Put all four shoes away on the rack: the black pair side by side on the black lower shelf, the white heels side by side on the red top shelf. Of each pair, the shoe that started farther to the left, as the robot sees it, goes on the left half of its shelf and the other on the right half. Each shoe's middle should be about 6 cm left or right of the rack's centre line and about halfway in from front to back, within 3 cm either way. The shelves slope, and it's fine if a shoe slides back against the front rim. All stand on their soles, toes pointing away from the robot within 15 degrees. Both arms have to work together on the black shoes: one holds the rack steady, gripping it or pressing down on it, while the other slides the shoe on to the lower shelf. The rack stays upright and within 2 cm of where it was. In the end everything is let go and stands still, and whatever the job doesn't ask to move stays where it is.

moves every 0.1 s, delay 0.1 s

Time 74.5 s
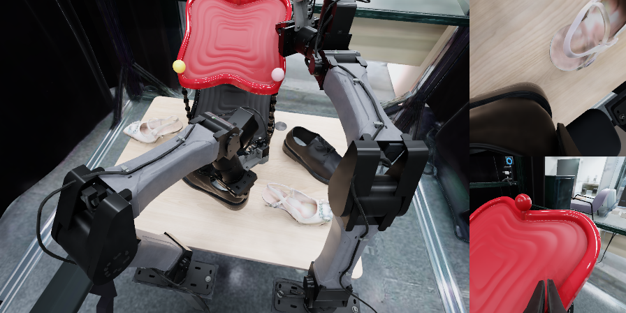C552 R528577415454512588588497547005 L507646329529596499564480426019

R500526504491500500500 L502484481506523501490
R500526503491500500500 L501486485507523501490
R500526503491500500500 L499489491507523501490
R501526504491500500500 L500490495508524501490
R500526504491500500500 L498492503509524501490
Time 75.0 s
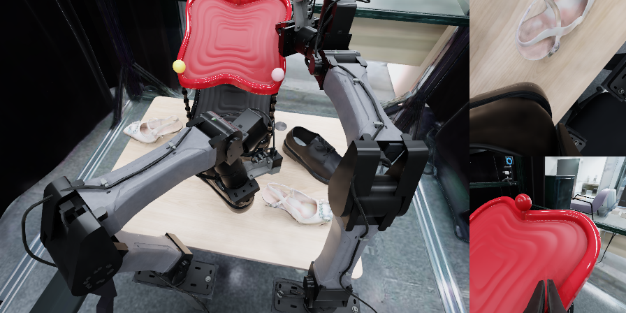C552 R528577415454512588588497547005 L507640323528596499541487410019

R500526503491500500500 L497492509510523501490
R500526503491500500500 L495493517510522501490
R500526504491500500500 L493494523511520501490
R500526503491500500500 L491496530511517502490
R500526503491500500500 L491499532510516502490
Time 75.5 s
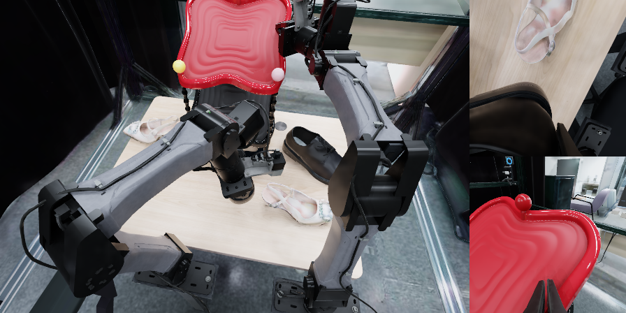C552 R528577415454512588588497547005 L505636328527596504518499402019

R501526503491500500500 L492499533510515502490
R501526504491500500500 L492499533510514502490
R500526504491500500500 L492498534511513501490
R500526503491500500500 L493498536511513501490
R500526504491500500500 L493497539512513501490
